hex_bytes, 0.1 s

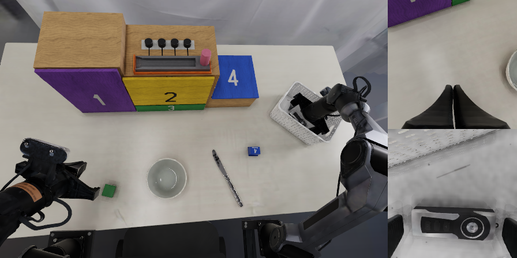R 473 683 266, 5 100 6, 53 3 -85, 97. L -222 492 54, 16 87 47, 95 0 -32, 0. Camera 707, 8 95 30, 100 -9 0

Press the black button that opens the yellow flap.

7F67FE7028368597A005B9578248377F482781AFFF
